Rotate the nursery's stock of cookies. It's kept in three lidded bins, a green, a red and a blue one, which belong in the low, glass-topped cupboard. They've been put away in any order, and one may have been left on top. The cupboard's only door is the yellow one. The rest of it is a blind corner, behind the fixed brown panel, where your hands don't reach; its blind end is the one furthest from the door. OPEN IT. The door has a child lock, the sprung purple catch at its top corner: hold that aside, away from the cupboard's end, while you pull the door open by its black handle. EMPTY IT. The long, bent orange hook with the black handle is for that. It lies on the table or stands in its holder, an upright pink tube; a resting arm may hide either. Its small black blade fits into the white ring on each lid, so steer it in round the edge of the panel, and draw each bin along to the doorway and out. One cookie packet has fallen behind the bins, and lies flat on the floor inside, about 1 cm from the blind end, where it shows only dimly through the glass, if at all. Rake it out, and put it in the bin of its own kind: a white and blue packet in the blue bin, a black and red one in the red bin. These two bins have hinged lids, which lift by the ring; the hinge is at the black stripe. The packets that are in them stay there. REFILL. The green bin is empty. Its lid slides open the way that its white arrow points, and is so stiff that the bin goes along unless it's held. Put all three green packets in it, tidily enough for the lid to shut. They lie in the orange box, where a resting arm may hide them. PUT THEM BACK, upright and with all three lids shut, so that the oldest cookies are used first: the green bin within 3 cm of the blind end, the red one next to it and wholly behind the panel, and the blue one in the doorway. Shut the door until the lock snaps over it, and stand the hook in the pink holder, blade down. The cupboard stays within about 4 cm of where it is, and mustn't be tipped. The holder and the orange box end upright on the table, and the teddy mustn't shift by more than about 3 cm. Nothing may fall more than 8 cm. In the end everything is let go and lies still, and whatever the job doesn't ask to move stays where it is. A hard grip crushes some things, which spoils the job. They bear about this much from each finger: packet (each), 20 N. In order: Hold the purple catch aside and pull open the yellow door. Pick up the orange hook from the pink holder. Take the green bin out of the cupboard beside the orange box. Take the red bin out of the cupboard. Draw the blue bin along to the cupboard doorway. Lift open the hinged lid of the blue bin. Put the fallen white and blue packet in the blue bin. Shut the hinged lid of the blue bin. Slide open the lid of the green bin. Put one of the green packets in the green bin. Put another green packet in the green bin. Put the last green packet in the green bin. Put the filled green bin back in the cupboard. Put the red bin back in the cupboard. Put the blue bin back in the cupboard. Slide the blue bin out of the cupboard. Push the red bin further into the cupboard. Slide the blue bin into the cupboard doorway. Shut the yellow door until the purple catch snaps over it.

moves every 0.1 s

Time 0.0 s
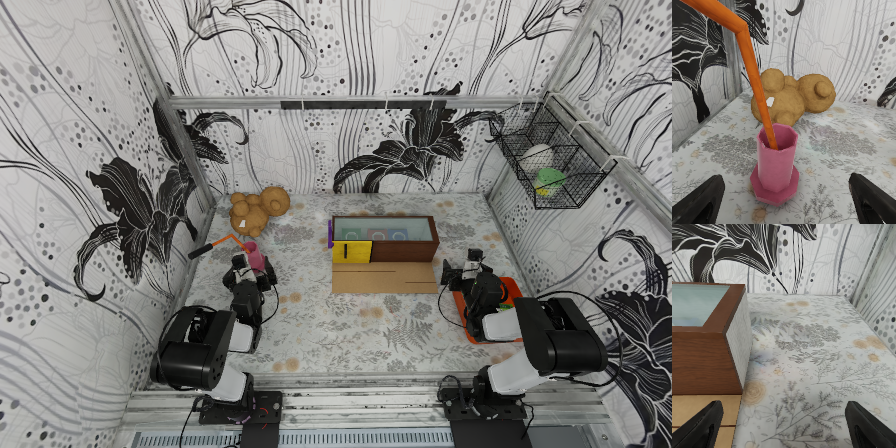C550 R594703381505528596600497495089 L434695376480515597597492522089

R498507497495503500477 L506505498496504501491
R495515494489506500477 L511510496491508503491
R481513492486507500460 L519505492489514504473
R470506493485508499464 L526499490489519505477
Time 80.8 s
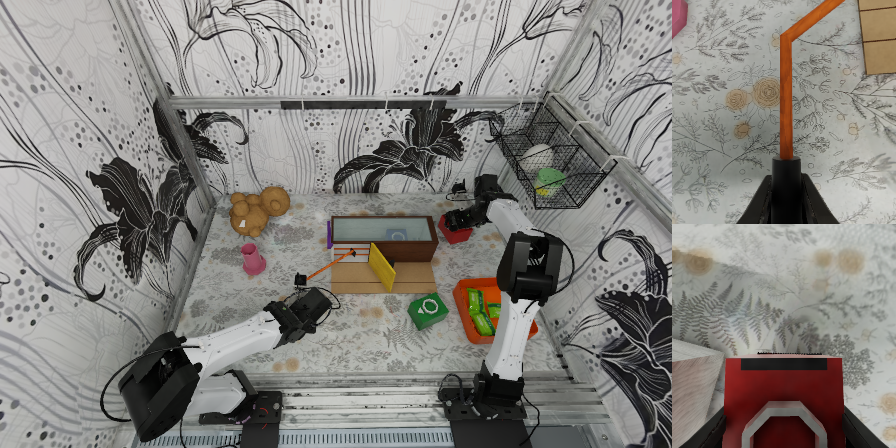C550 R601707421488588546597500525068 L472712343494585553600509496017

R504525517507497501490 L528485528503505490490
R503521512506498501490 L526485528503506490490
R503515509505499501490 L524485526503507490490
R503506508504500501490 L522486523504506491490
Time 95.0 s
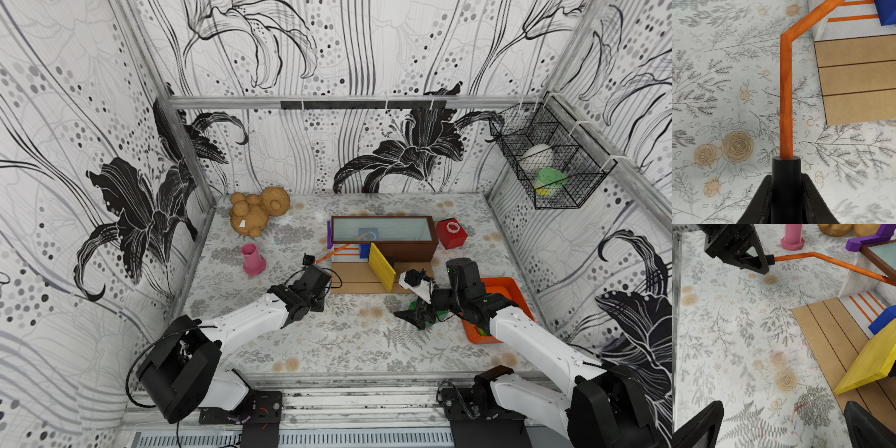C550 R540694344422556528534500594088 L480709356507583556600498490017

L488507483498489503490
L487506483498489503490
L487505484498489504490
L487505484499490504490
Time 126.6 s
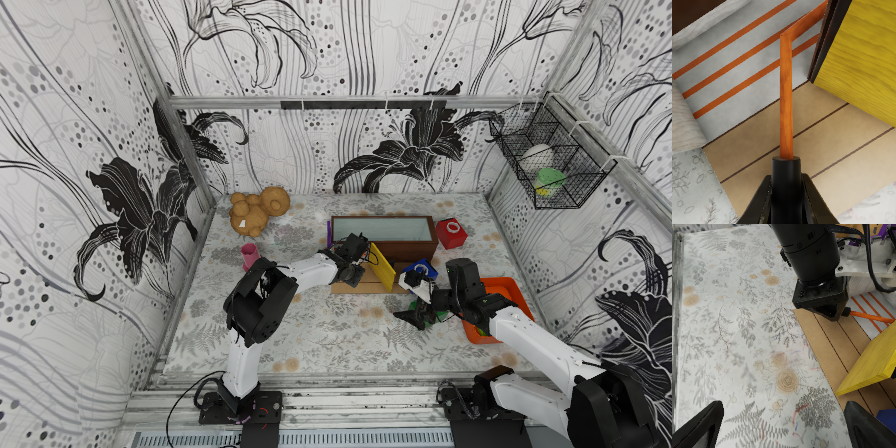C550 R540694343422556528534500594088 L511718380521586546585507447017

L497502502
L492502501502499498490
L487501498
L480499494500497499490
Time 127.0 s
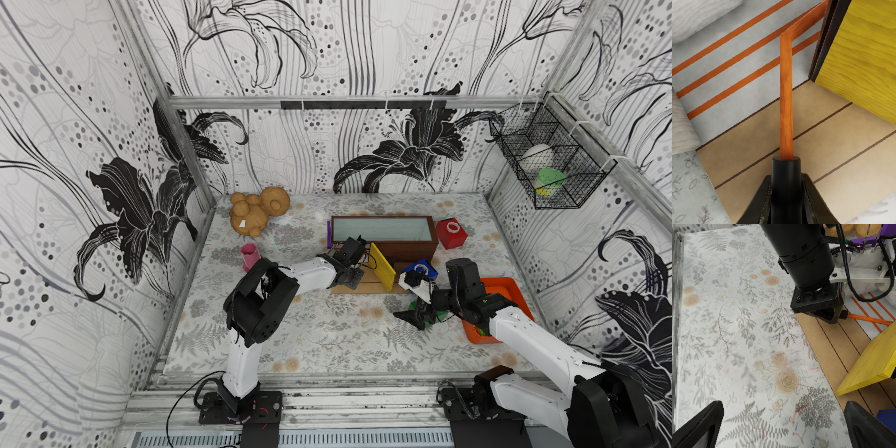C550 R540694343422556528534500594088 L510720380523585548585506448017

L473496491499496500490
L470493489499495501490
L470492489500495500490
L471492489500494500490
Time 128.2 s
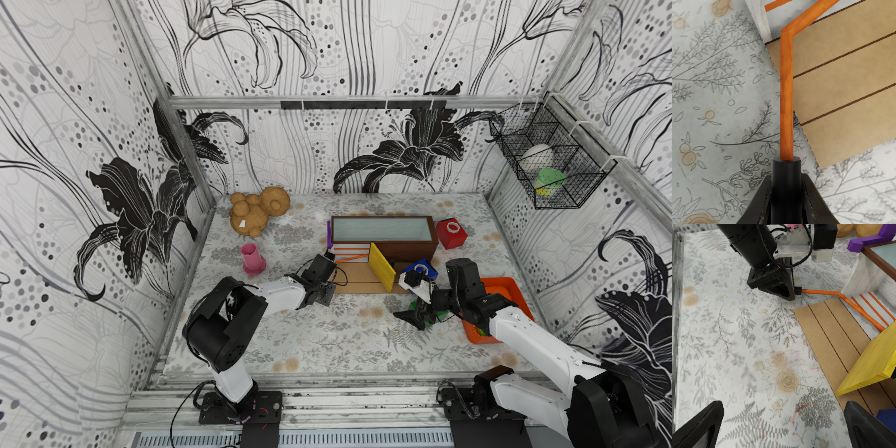C550 R540694343422556528534500594088 L487722367516586549592505461017

L482492495502492499490
L484492495502493499490
L484492494501493500490
L486492496501494500490
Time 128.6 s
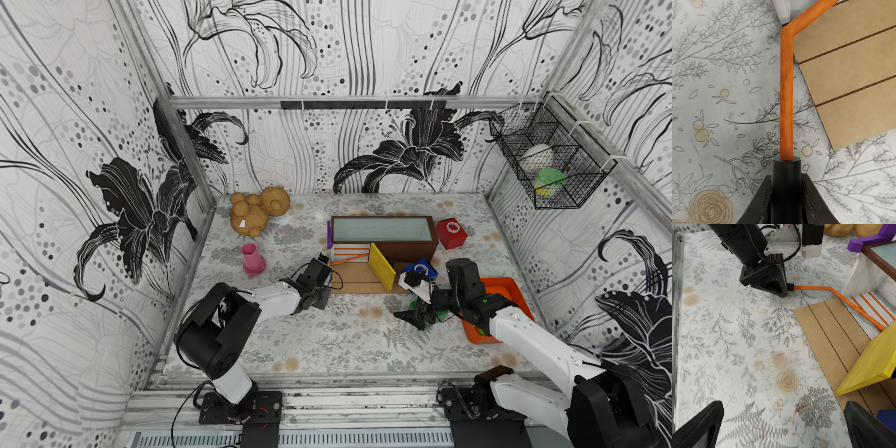C550 R540694343422556528534500594088 L483722364514586549594505465017

L487491497501494500490
L487491497501494499490
L486491496501494499490
L487491496502495499490
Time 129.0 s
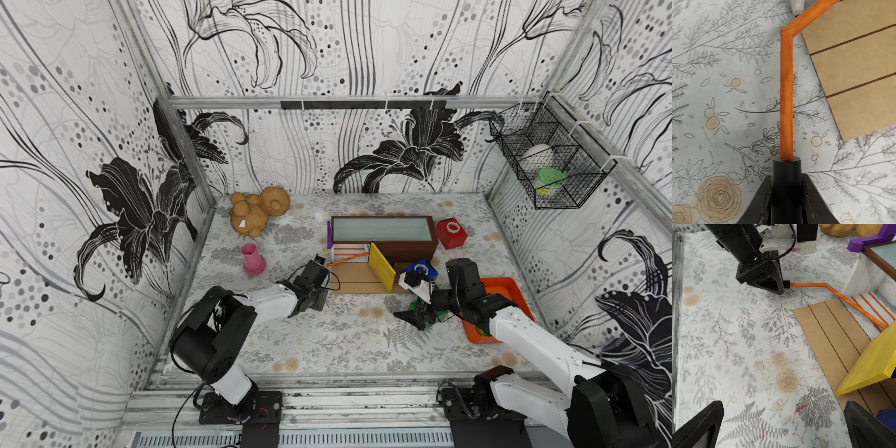C550 R540694343422556528534500594088 L481722363512586550595505468017

L488490496502495499490
L491490498502496499490
L493490501502497499490
L495491502501497499490
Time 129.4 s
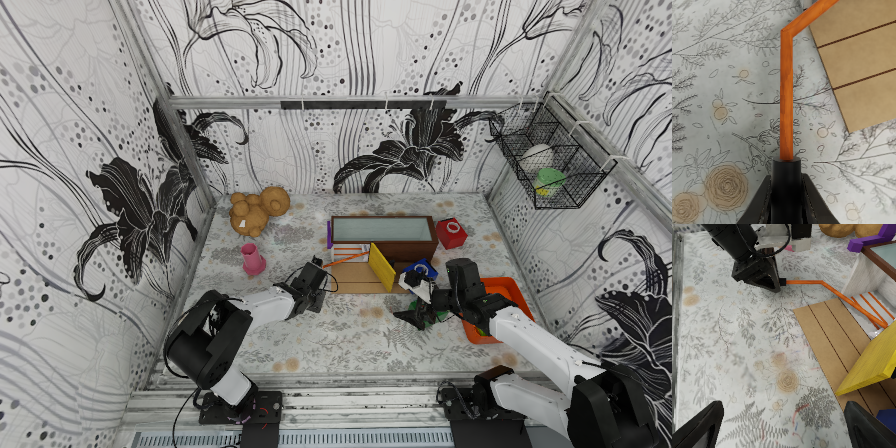C550 R540694343422556528534500594088 L479722361511586550595506470017

L495492502501497499490
L496492502501497499490
L497491503502497499490
L498492503
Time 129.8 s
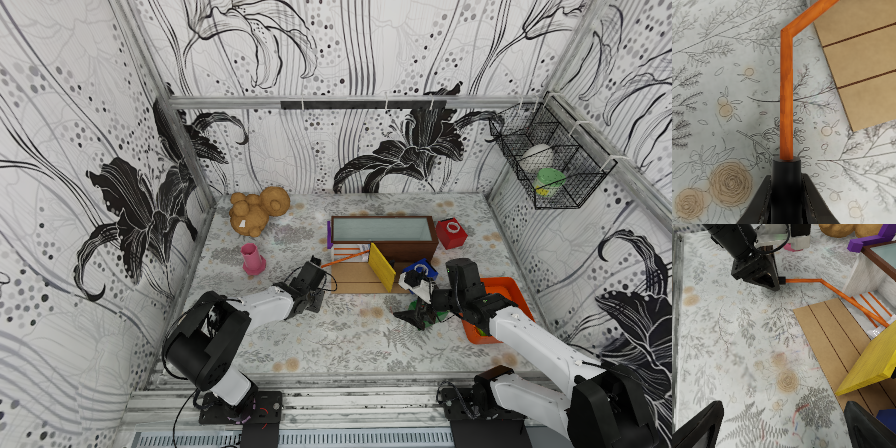C550 R540694343422556528534500594088 L478721361510586550596506471017

L499493503
L499496502
L500498501
L501499501
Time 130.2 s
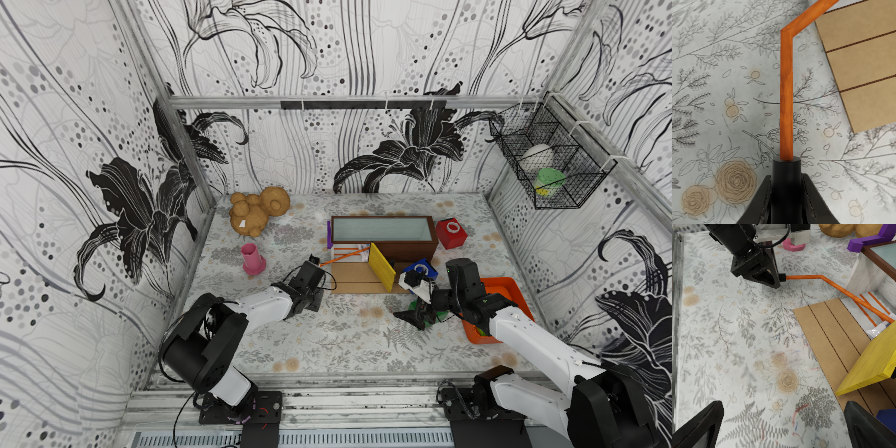C550 R540694343422556528534500594088 L478720362510585551596505473017

L501499501
L502499501
L502499501
L501499501
L501499501
L502499501
L502499501
L501499501
L501500500499500500490
L501501498497500501490
L501502497496498501490
L501503496495497502490
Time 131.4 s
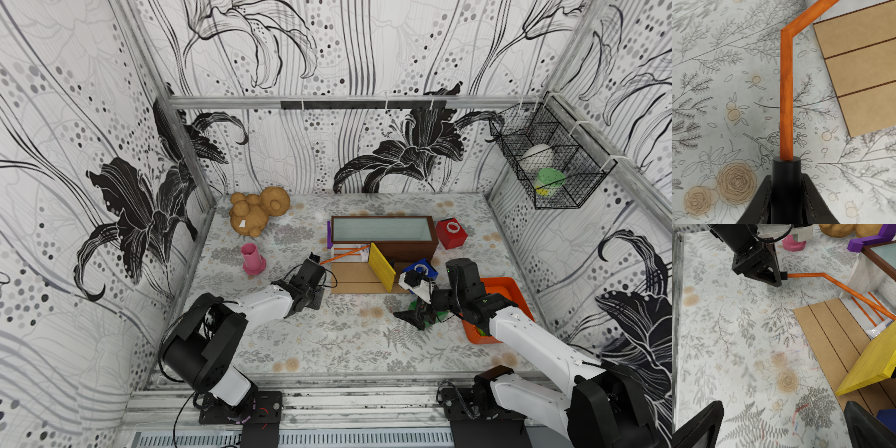C550 R540694343422556528534500594088 L478718363510585551596505474017

L500506492495494502490
L501508489496493502490
L502510485496492502490
L501510485496491502490
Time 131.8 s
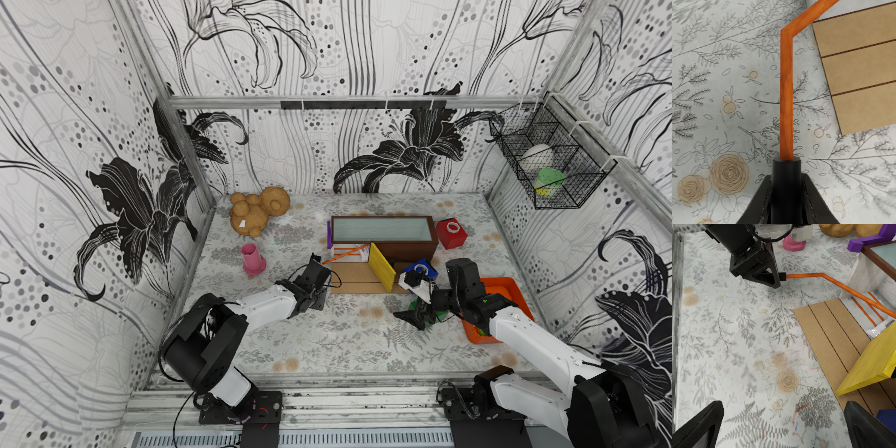C550 R540694343422556528534500594088 L480718360507586550598504479017

L501509486497491502490
L500508486497491502490
L500508487497491502490
L500507487497491502490
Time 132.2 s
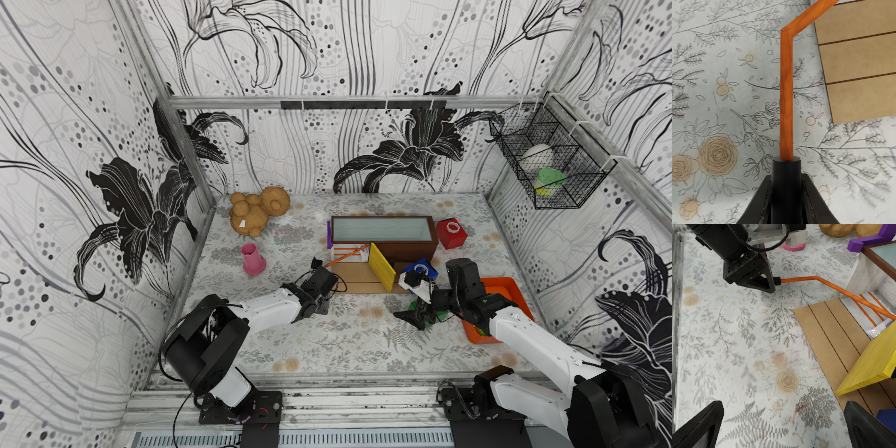C550 R540694343422556528534500594088 L482718357504587550599504486017

L500507487498491503490
L500507487498491503490
L500508487498491503490
L499508488497490503490
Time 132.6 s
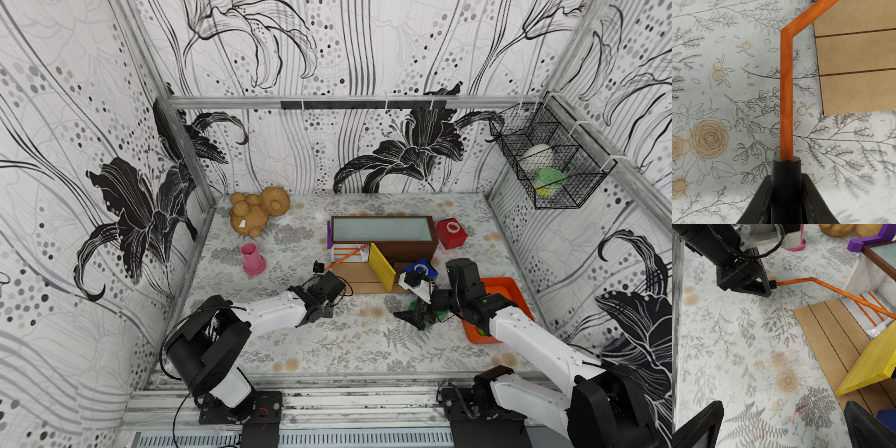C550 R540694343422556528534500594088 L485718354501586550600503493017

L499508489497490503490
L499508489497490504490
L499508488498491504490
L499508488498491504490
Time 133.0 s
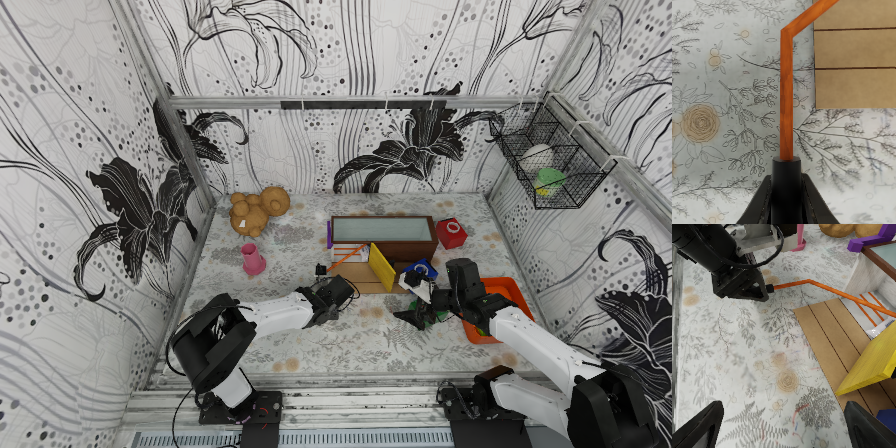C550 R540694343422556528534500594088 L487718351498587550600502500017

L499508489498491504490
L499508490498490504490
L499508490498490505490
L498508489497490505490
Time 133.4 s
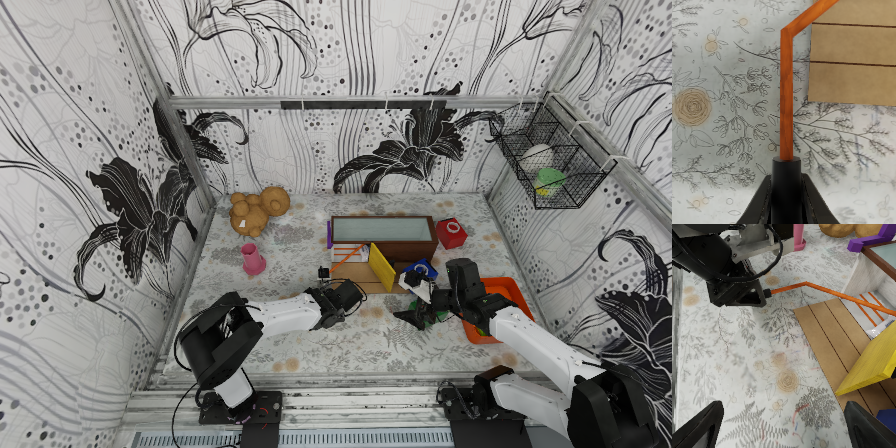C550 R540694343422556528534500594088 L491718349495587549600501508017

L497508489497490505490
L497507489498491505490
L497508488498491506490
L497508488498491506490
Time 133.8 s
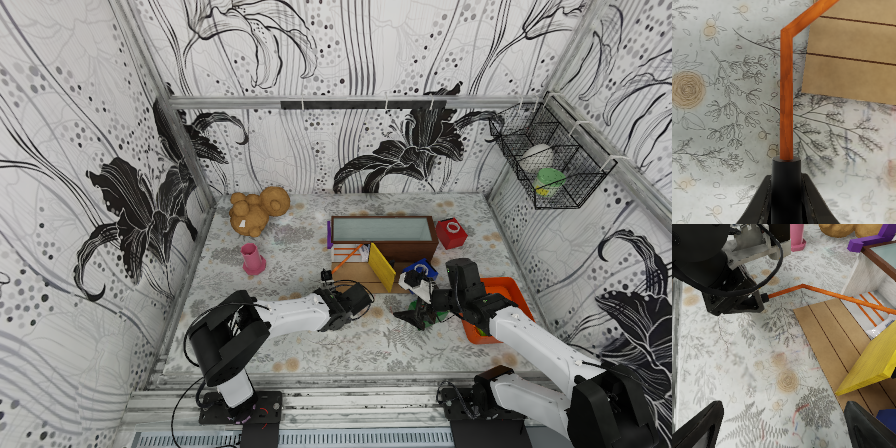C550 R540694343422556528534500594088 L494718347492587548599500515017

L496508489498490506490
L495508489498490506490
L495508488498490507490
L495508487498491507490
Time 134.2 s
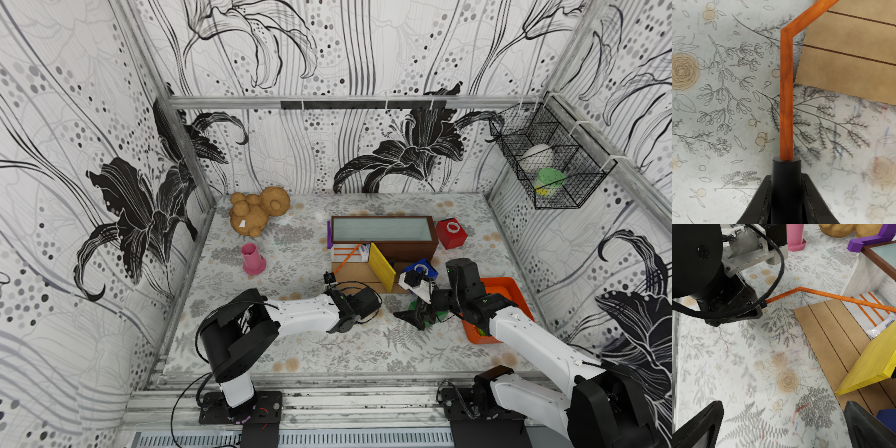C550 R540694343422556528534500594088 L497718345489587547597499523017

L494507486498491507490
L493507486498491507490
L492507484498492507490
L491508481498492508490
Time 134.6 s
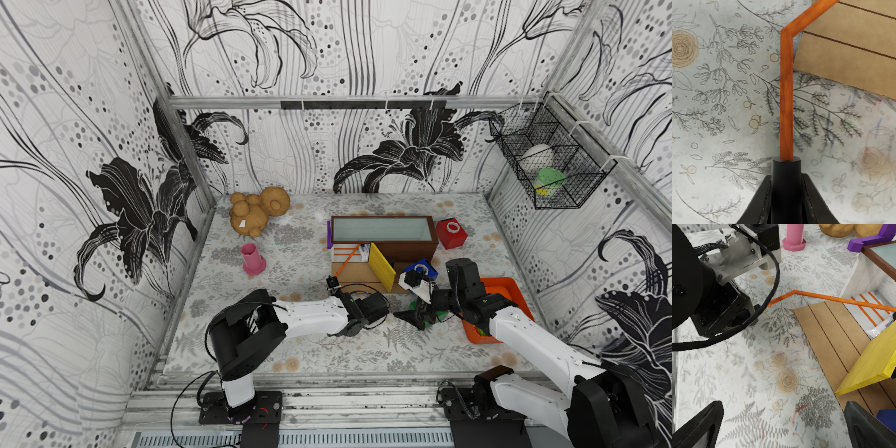C550 R540694343422556528534500594088 L500718342487588546595499530017

L490508478498493508490
L489507477498493508490
L488507476498493508490
L487507476498494508490
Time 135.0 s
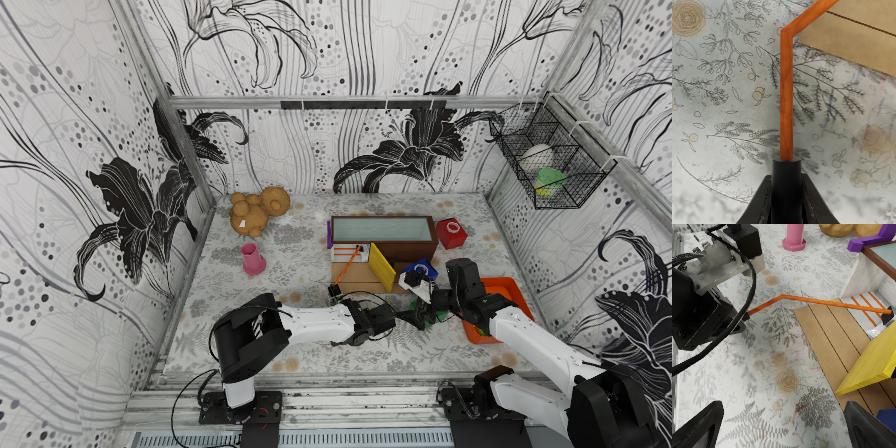C550 R540694343422556528534500594088 L502718335485588545594498535017

L487507475498494508490
L487507475498494508490
L486507474498494509490
L485507473498495509490
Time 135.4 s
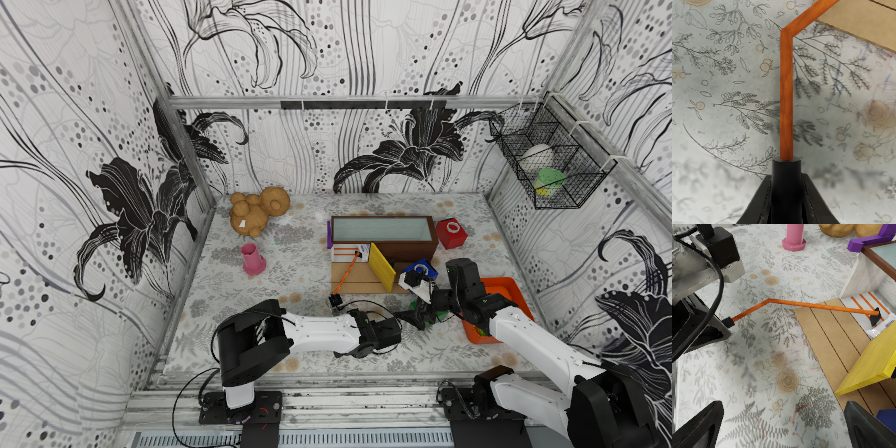C550 R540694343422556528534500594088 L503718329484588544592498538017

L480507473498496509490
L476507473498497509490
L472507472498497509490
L468506471498498509490
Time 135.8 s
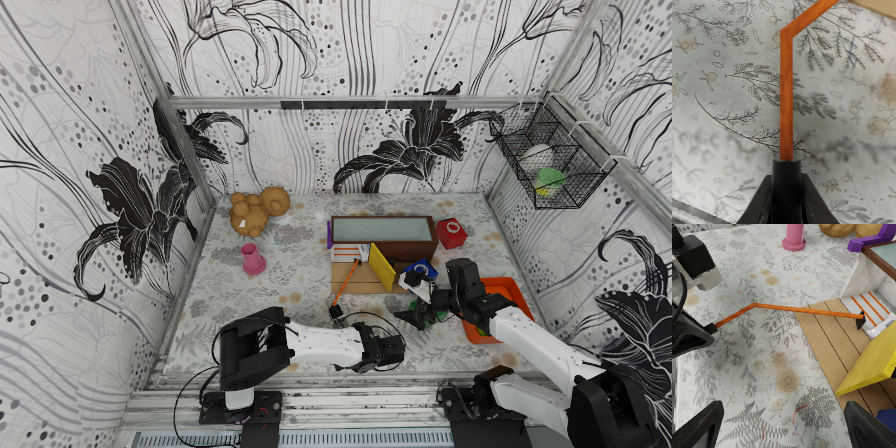C550 R540694343422556528534500594088 L503719321483588544592498539017

L471503479498498508490
L472502481498498508490
L473502482497498508490
L471504481497499509490
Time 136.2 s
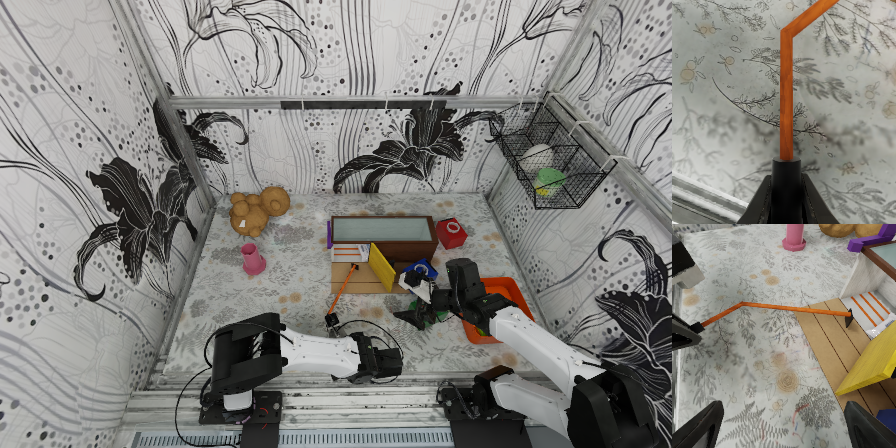C550 R540694343422556528534500594088 L501719316483588544592497540017

L473503484497499509490
L474503487497499509490
L475503488497499510490
L474503486497500510490
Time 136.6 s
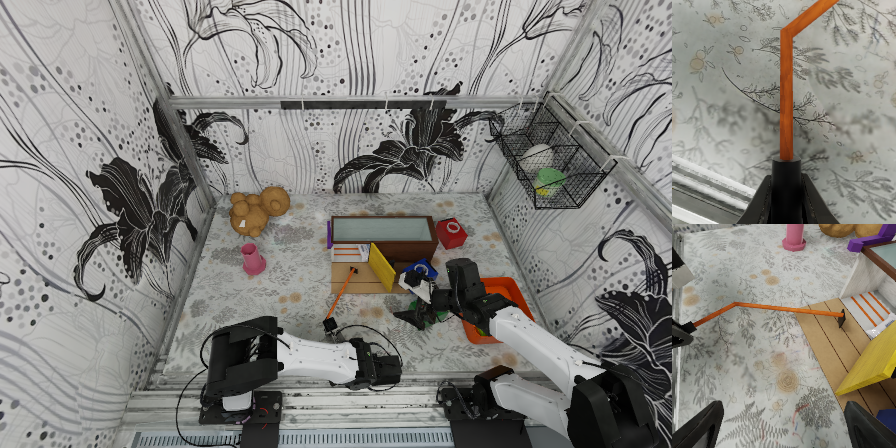C550 R540694343422556528534500594088 L500719313483588544592497540017

L474502485498500510490
L473502486498500509490
L474502489498500509490
L474502492498499510490
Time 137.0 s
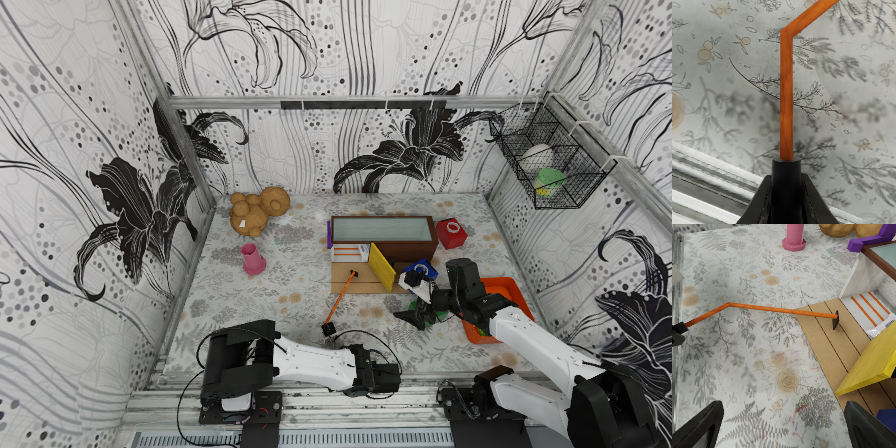C550 R540694343422556528534500594088 L499719311484588544592497539017

L476503494498499510490
L476503495498499510490
L477503496498500510490
L477503496498500510490
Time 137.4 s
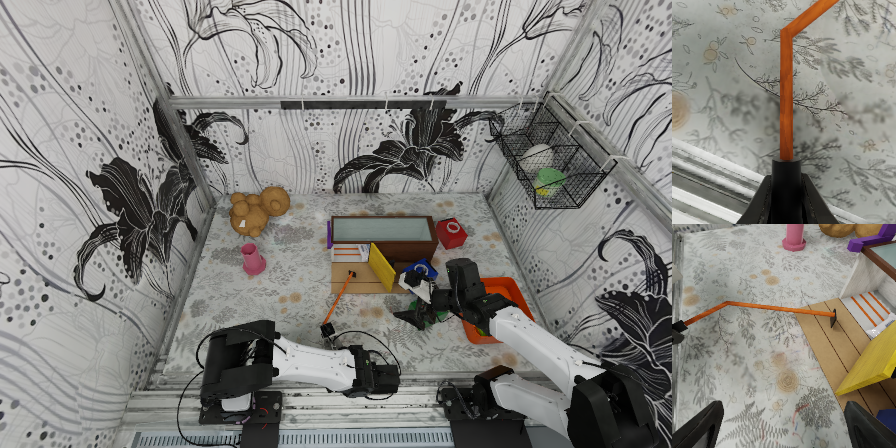C550 R540694343422556528534500594088 L497719310482588544592499540017

L480502496498500509490
L486501497498500506490
L491501498499500504490
L495501499
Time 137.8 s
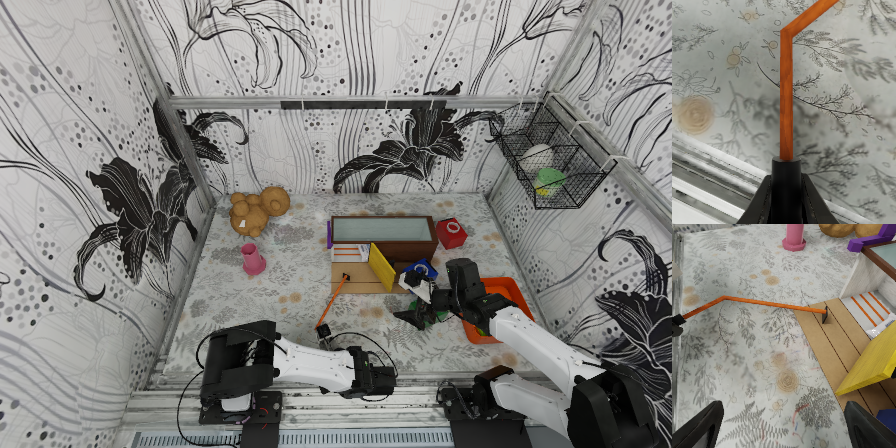C550 R540694343422556528534500594088 L493719309476588542592506540017

L499500500
hold
hold
hold
R502500505500504500500
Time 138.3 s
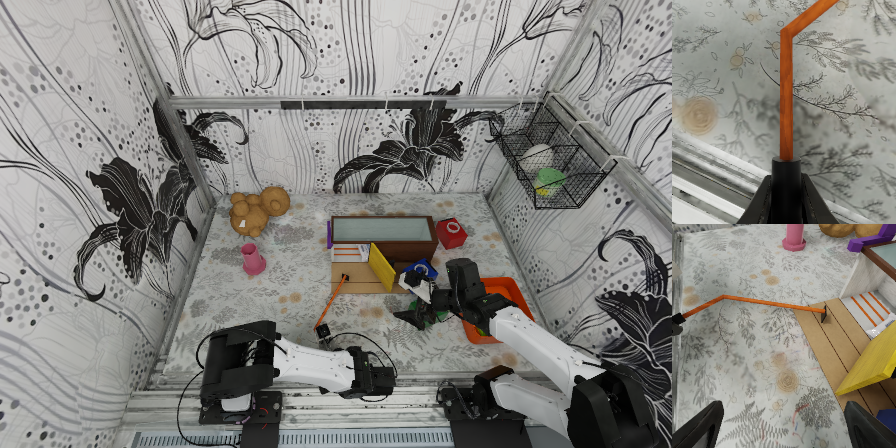C550 R540694343422556528534501594088 L493719309476587542592506540017

R504499509500509500500
R508500515501517500500
R511500519502523501500
R513500522502527502495
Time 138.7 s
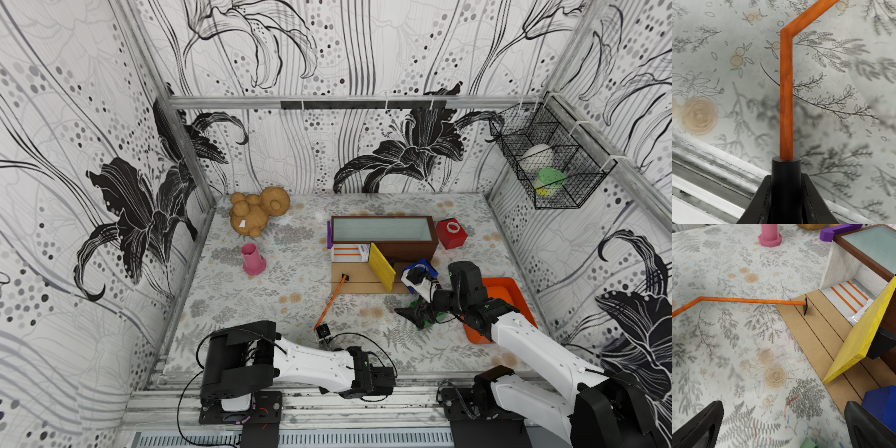C550 R543695347428557540549501587087 L493719309476587542592506540017

R513499523502528502495
R514499523502529502495
R515498523503529502500
R515498523503530503500
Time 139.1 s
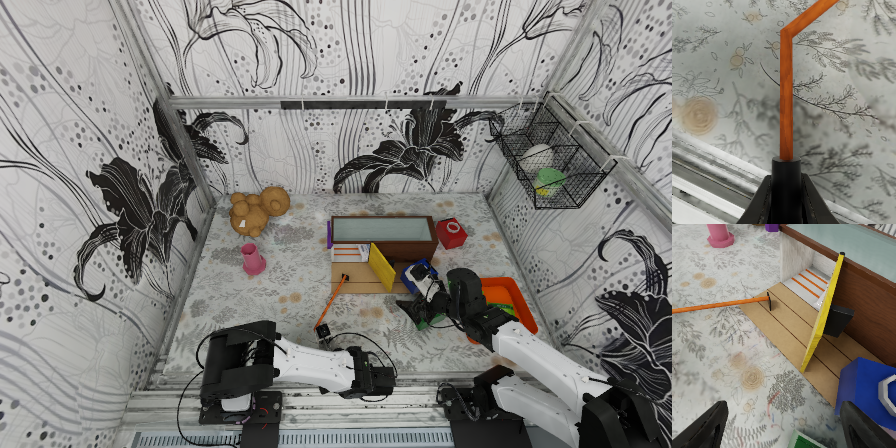C550 R547697351441557557570501572082 L493719309476587542592506540017

R516497523504530503500
R516497523504530503494
R517496522505530503494
R517497522504530503495
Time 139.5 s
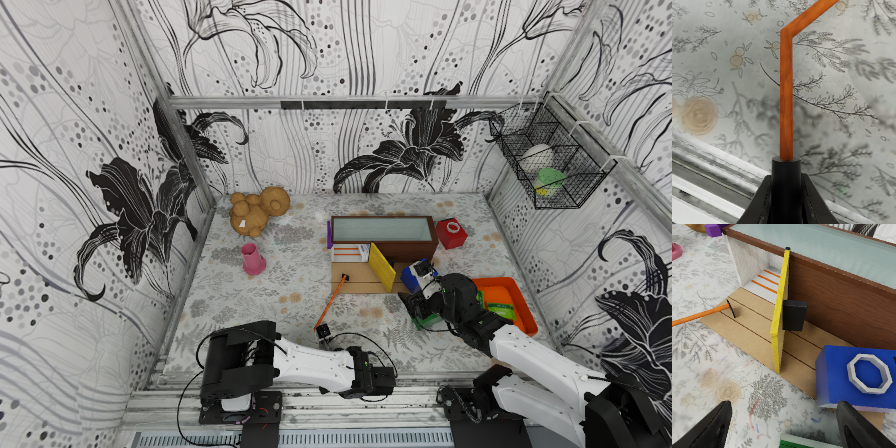C550 R551698356457556571586500552076 L493719309476587542592506540017

R518499521504531503500
R518500520503531503500
R518499520504531503500
R518498519504530503494
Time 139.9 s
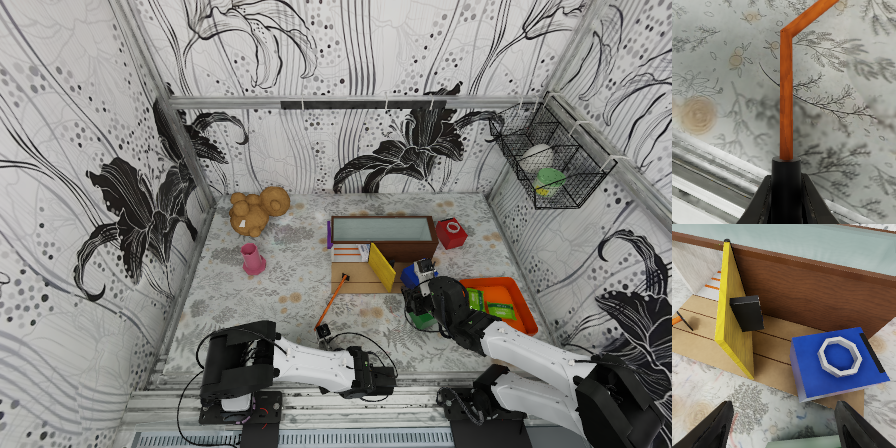C550 R556702360478558579596500527073 L493719309476587542592506540017

R516495520505529503494
R514491521506529503495
R512489522507528503500
R511489520507526503500
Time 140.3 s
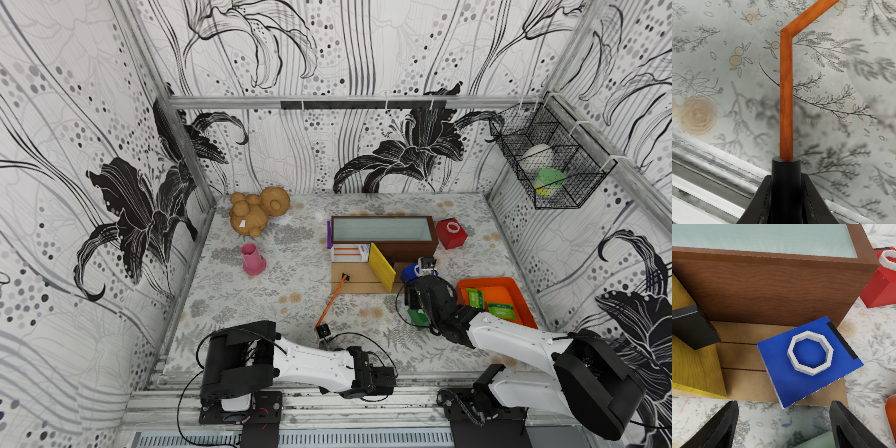C550 R560705364499558582600499502067 L493719309476587542592506540017

R510491517506524502500
R509491514505521502500
R508493512504518501495
R507495511504516500495
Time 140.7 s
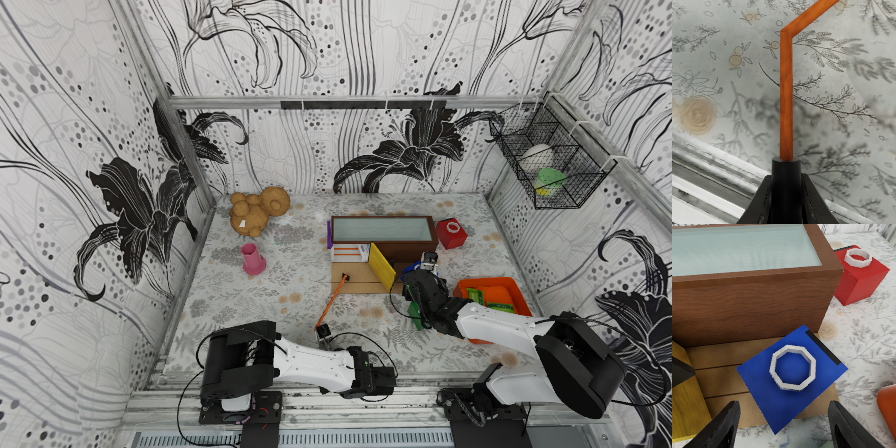C550 R562704368513556582599500483064 L493719309476587542592506540017

R506496510503515499500
R505496509503513499500
R503495507503510499500
R502495504503506499500
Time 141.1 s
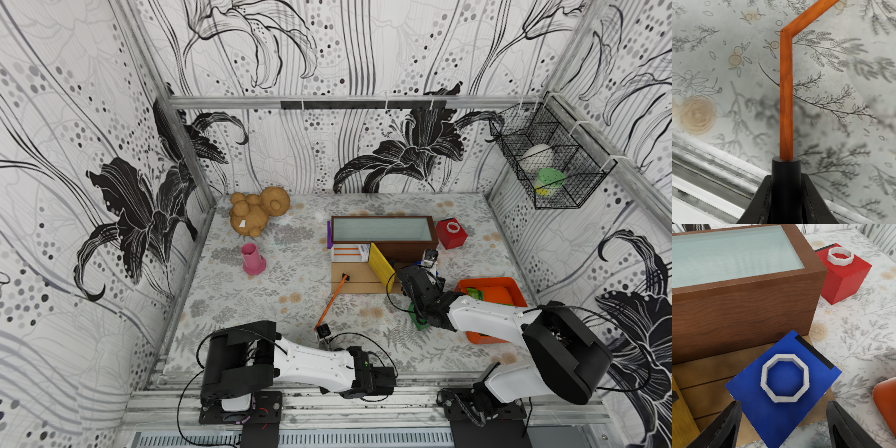C550 R564705370522555580596501473063 L493719309476587542592506540017

R501495502502504498500
R500494502502503498500
R499494502502502498500
R498494503502502498500
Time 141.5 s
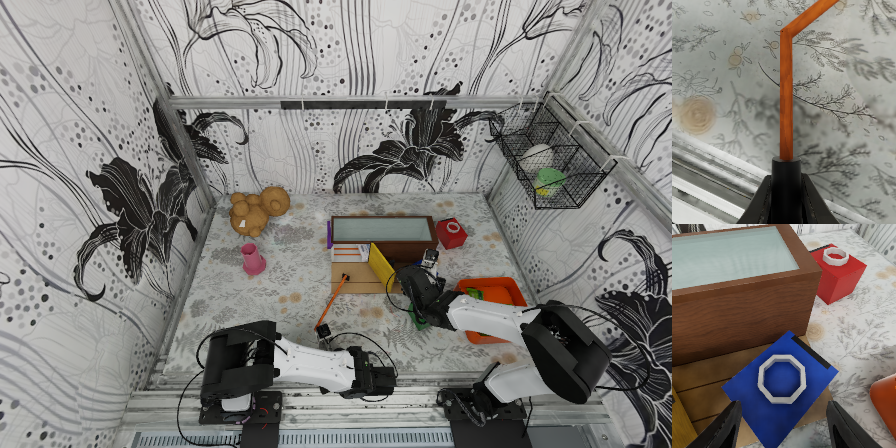C550 R564704370523555580596501472063 L493719309476587542592506540017

R499495503
R500498502
hold
hold
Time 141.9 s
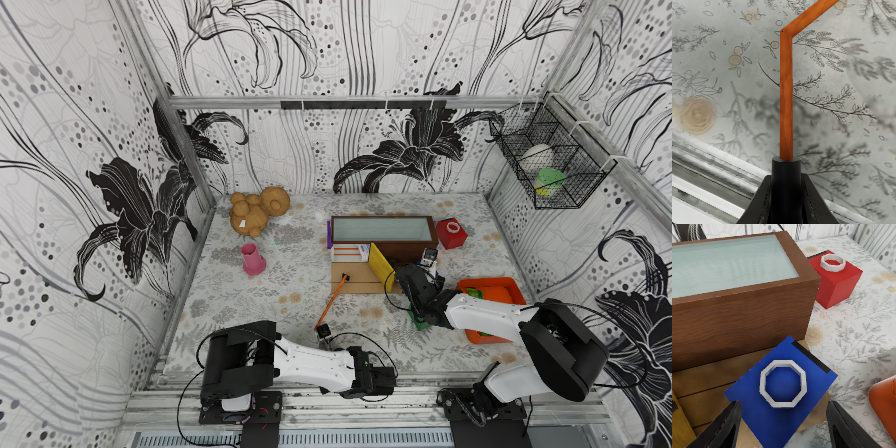C550 R564703371525554581595500470063 L493719309476587542592506540017

hold
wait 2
R498500503501499501500
R497501506502498502500
R498503513502497502500
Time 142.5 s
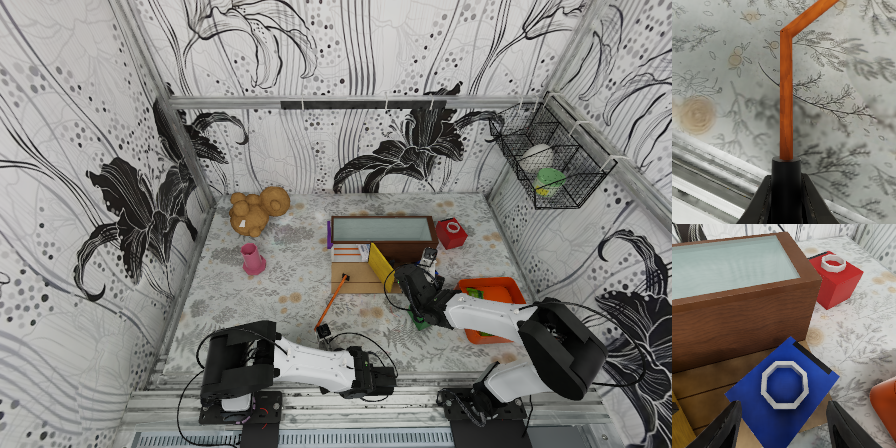C550 R563703371525553581596500471063 L493719309476587542592506540017

R500506518502497502500
R503510519501497501500
R505511519500497501500
R505510514
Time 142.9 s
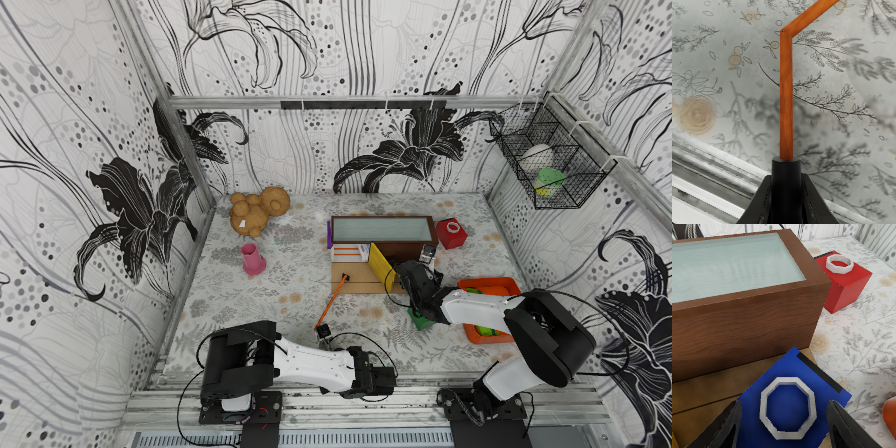C550 R565707376525553581596500471063 L493719309476587542592506540017

R504508510499498501500
R502505506
R501504503
R500502502500498501495
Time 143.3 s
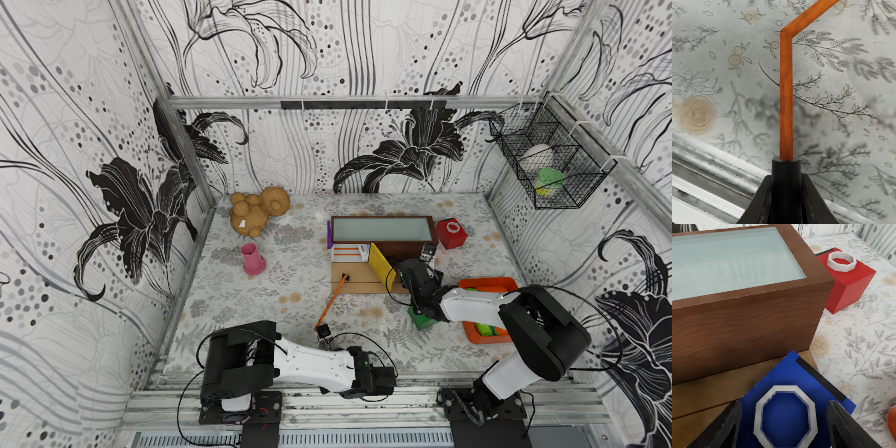C550 R565708378525553581596500471062 L493719309476587542592506540017

R500501502500498501495
R500501502500498501492
R500502502500498501492
R500502501500498500492
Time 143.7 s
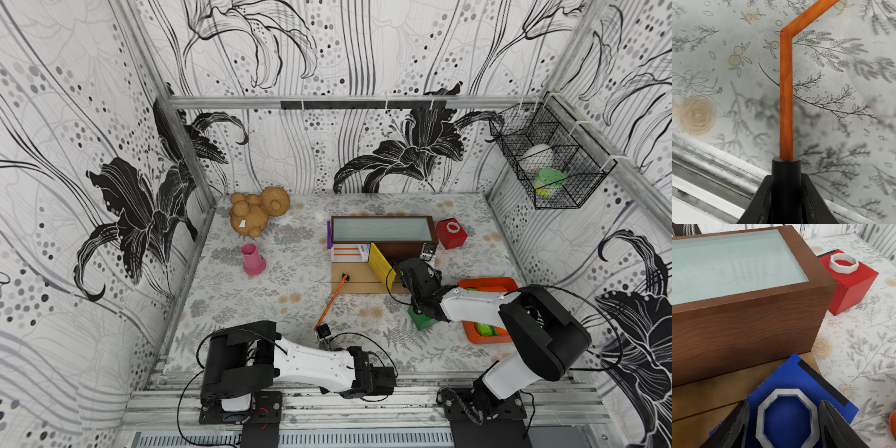C550 R565708378524553581596501472051 L493719309476587542592506540017

R500502500500499500492
R501503499499499500492
R502504498499500500492
R502504498499500499492
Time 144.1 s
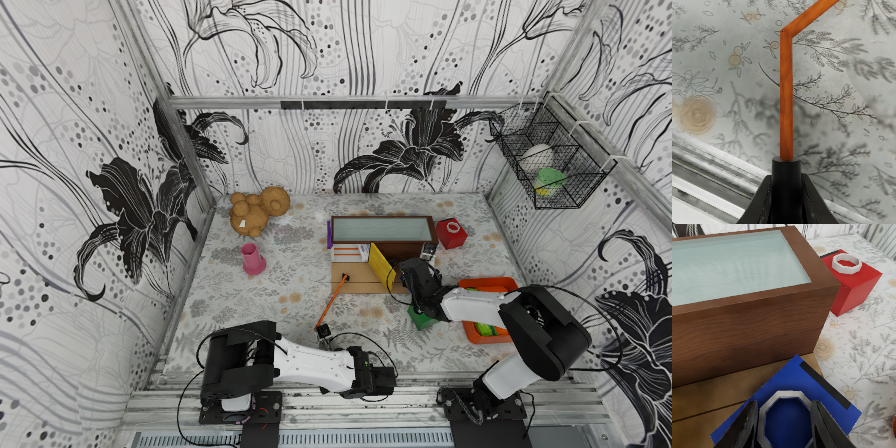C550 R565708379523553582596501473039 L493719309476587542592506540017

R501502498499500499493
R501502498
R501502498
R501502498
R501502498
R501502498
R500505496496499503500
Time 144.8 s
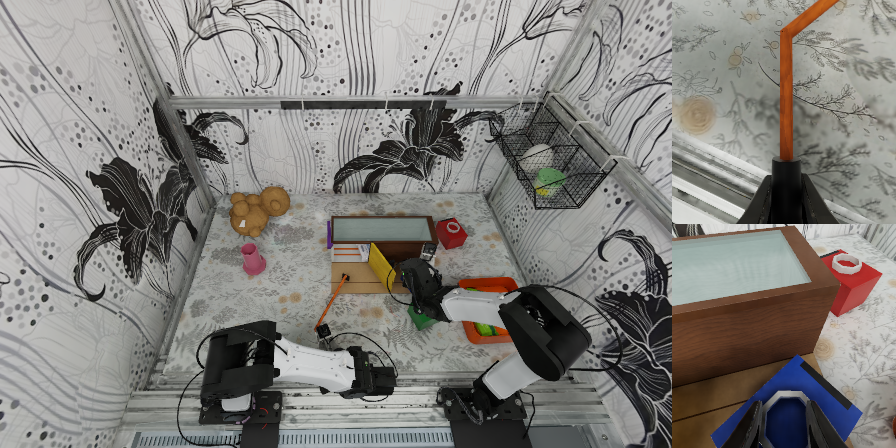C550 R565708379522553582596501473034 L493719309476587542592506540017

R499508494493499506500
R498506494489498512500
R498503493485498518500
R498500494483498522500
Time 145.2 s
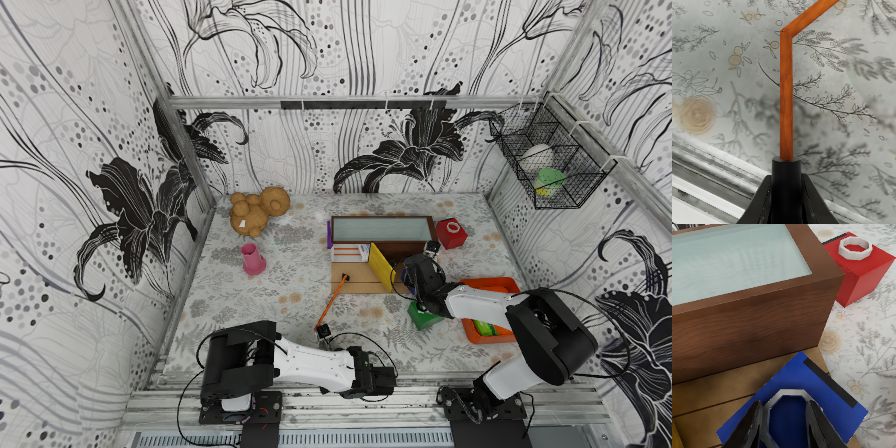C550 R565708379515561578596509474034 L493719309476587542592506540017

R498499493483498524500
R498496494484498525500
R497493495485498525500
R497490496485498526500
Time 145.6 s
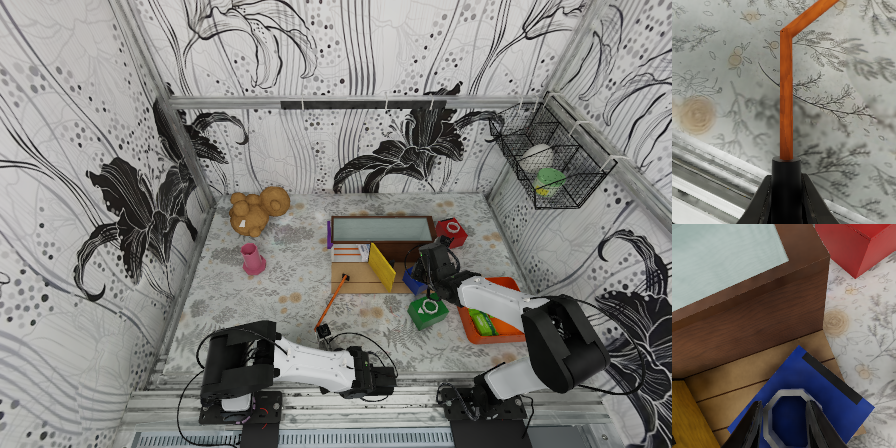C550 R567708378500574567592526470034 L493719309476587542592506540017

R496488497486498526500
R497486498487498526500
R496484499488497526500
R496483501489497526500
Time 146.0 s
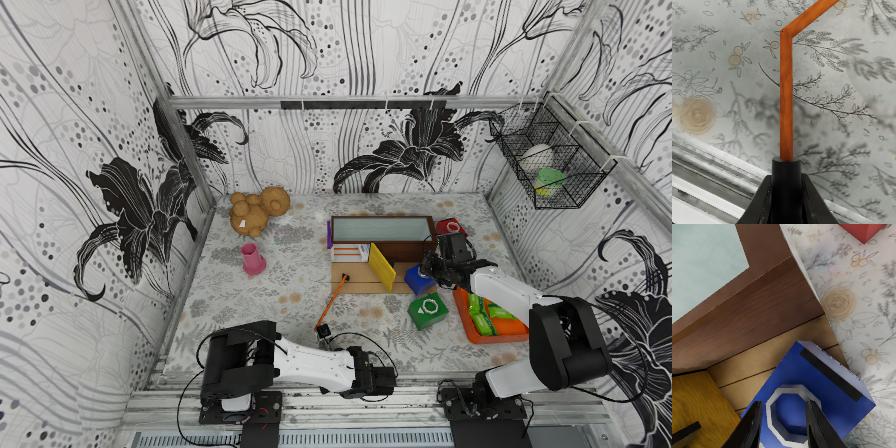C550 R569706378483581556583542464034 L493719309476587542592506540017

R495483503489497527500
R495485504489497527500
R495486503489497527500
R495485503489497527500
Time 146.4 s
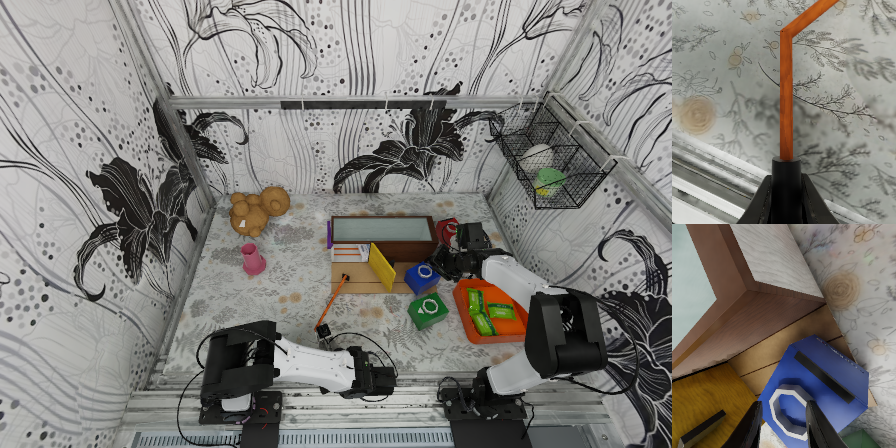C550 R572705379465582545571555456034 L493719309476587542592506540017

R495484504490497527500
R496484505490497527500
R497484504490497527500
R497485504490497527500
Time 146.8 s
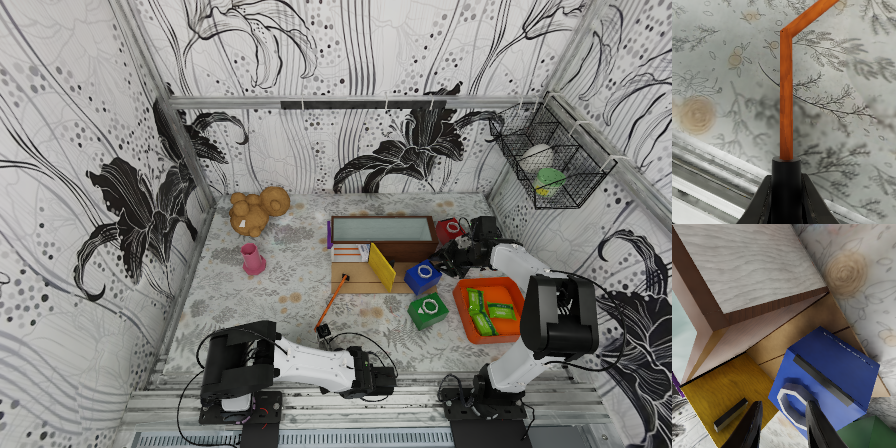C550 R574704381446577536556564447034 L493719309476587542592506540017

R497485503490497527500
R498485503491496526500
R499485503491497526500
R499485503491497527500
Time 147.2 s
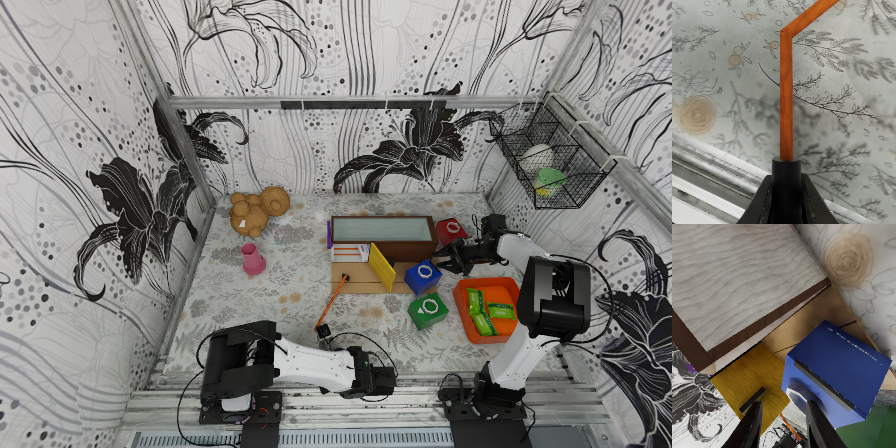C550 R576704383430566528540568438034 L493719309476587542592506540017

R499486502491497527500
R500487503492498526500
R501488503492498524500
R501489505495499519500
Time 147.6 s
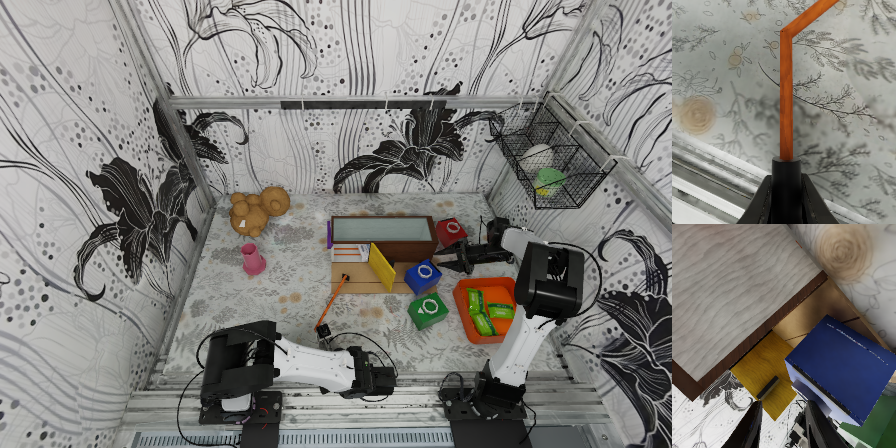C550 R578705384418553521526567430034 L493719309476587542592506540017

R502490506498500514500
R499489503500500509500
R498487503501500507500
R498487503502499506525
